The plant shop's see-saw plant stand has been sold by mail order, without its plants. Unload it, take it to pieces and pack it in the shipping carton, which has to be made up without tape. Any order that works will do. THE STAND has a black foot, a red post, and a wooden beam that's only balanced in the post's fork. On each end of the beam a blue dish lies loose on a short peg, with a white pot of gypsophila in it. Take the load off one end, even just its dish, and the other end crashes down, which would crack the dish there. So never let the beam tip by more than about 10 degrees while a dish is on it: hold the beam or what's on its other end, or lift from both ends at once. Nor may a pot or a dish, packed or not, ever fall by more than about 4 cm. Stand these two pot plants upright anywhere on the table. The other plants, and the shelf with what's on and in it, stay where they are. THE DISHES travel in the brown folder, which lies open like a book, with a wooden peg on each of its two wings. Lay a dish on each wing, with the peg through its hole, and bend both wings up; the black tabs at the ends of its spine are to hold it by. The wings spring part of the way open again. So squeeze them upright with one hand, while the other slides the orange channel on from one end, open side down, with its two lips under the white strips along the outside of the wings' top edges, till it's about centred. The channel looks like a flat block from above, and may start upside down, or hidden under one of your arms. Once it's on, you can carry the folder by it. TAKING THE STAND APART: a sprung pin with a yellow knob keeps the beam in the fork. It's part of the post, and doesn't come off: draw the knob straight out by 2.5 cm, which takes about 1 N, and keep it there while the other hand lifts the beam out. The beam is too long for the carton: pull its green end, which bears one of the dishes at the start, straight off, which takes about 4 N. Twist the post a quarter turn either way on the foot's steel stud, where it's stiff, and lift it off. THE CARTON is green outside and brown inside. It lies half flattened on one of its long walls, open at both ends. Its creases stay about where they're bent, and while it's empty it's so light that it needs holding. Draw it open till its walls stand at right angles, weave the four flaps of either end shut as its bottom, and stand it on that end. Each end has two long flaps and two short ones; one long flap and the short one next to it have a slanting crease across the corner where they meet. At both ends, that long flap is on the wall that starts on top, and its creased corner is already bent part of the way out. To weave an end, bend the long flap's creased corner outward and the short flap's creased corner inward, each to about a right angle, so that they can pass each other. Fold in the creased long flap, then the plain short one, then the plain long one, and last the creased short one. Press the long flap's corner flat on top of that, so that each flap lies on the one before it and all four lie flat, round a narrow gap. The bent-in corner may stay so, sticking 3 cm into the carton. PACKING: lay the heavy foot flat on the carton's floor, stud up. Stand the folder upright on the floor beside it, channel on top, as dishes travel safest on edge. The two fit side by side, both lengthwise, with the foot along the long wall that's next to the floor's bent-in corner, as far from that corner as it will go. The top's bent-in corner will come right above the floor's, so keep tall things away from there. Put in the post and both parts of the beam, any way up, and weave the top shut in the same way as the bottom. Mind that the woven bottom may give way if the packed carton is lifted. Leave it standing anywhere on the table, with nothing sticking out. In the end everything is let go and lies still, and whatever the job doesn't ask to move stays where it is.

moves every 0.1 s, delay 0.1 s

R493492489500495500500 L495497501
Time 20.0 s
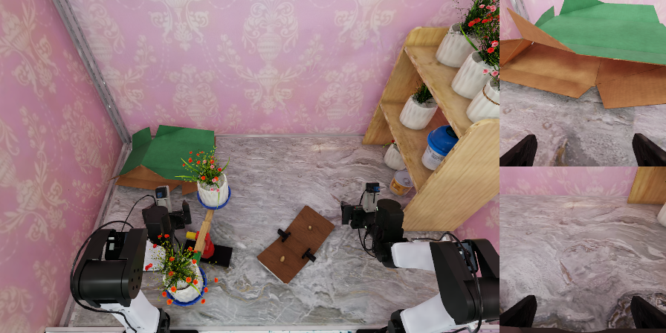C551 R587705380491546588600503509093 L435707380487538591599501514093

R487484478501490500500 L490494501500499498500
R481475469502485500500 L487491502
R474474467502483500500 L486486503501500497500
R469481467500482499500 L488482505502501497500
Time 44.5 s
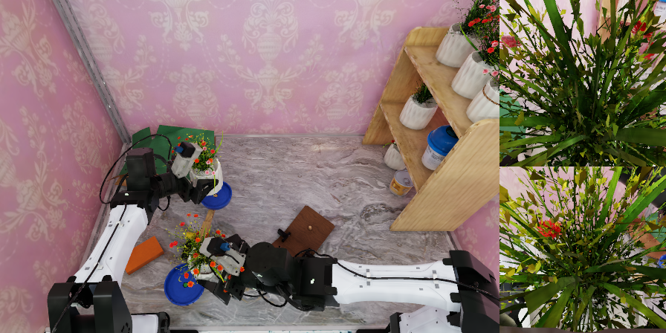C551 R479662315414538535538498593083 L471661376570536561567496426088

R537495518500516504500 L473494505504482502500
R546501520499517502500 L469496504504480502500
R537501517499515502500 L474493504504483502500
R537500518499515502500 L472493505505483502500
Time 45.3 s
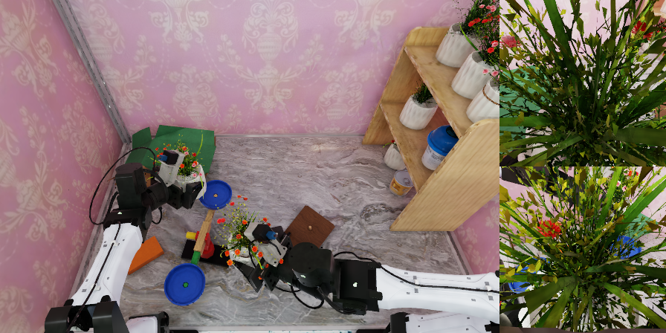C551 R499659322423534554557499582083 L459666376552538576584495445088

R540508516499516499500 L466495506507482503500
R548510518499517499500 L460499504507479503500
R540509515499515499500 L467497504506483503500
R540509516499515499500 L466496505507483503500
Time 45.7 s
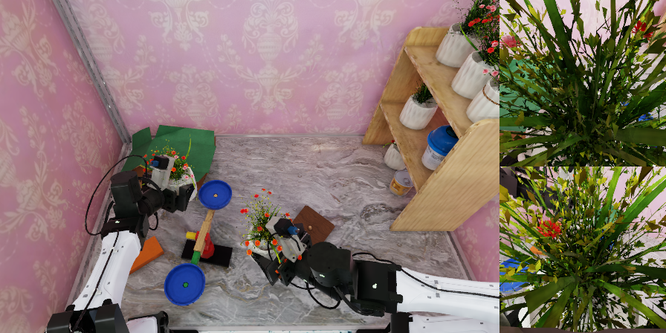C551 R512659327431533564568500573083 L450672376539539583591495459088

R541511516498516498500 L463496506508482504500
R548513517498517497500 L457501504507479504500
R539512514498515498500 L465497504507482504500
R539512514499515498500 L463496504507482504500
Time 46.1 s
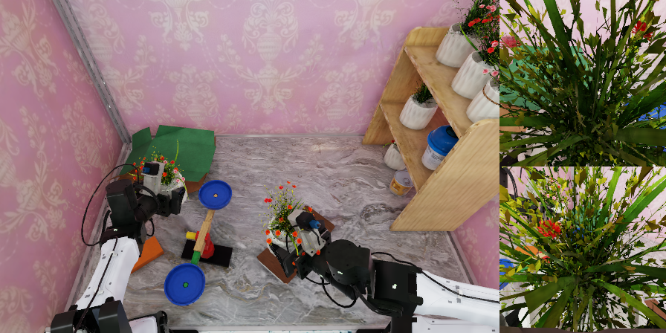C551 R523658331439533572577501564083 L441677376527541587596495473088

R541514514498515497500 L459497505508481504500
R546516516498517497500 L453501505508479504500
R547514515498517497500 L450506504507477504500
R544514514499516497500 L449509505506477504500
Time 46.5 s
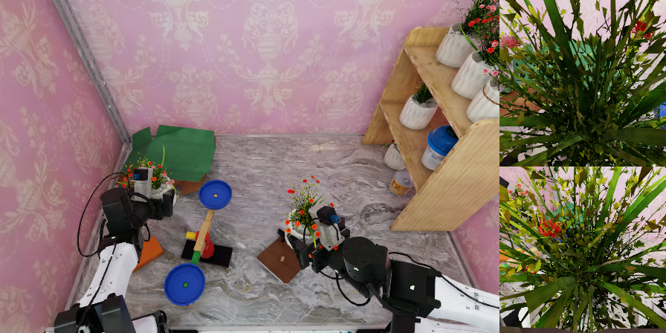C551 R535658335449532580584501554083 L431682376513539591599496487088

R541515513498515497500 L450508505506477504500
R544518513498517497500 L450505505507478505500
R547518512498518497500 L452502505508478505500
R550519512498519497500 L452500504508479506500
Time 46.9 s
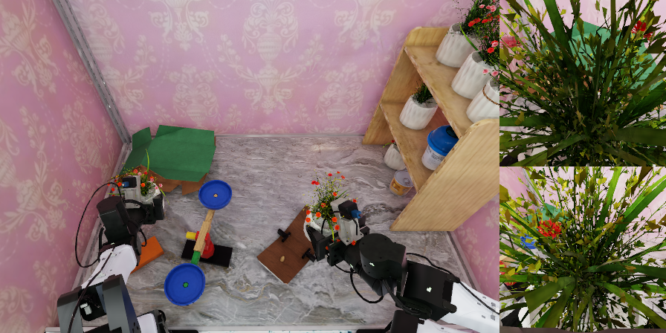C551 R547658339460532586591501542083 L419691375497541591600496505088

R541517510498516497500 L459495504508482506500
R540521507497517497500 L457496503507481506500
R540525504497518497500 L455498503507479506500
R544528503497520497500 L452501502506478505500
